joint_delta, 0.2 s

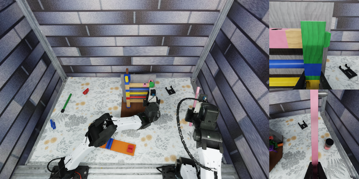R joints -12 40 52 -43 2 1, 249 -365 265, 82 -22 -53, -25 -97 0, 10. L joints -61 140 103 39 -61 2, 426 -156 187, 100 0 1, 0 -100 -1, 22. Camera -122 -53 875, 64 0 -77, 0 -100 0

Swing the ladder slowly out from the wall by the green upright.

R500500500500500500490 L499474456513536495498
